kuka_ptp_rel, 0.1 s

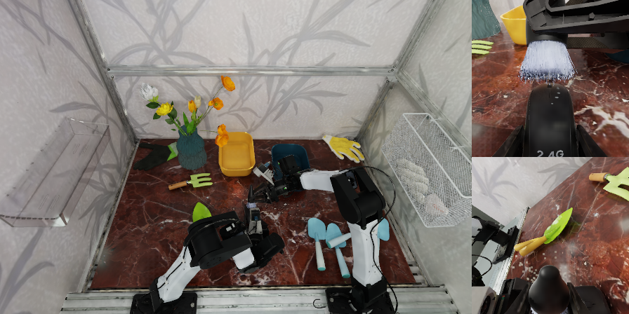R joints 26 124 75 -12 -72 -19, 341 13 97, -23 93 -27, 78 1 -63, 35. L joints -67 124 44 37 -62 -39, 287 14 22, 95 4 -31, 4 -100 0, 51. Camera -155 98 900, 66 -3 -75, -2 -100 1

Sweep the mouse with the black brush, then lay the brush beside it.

R: GRIP(0.0)
L: GRIP(10.3)
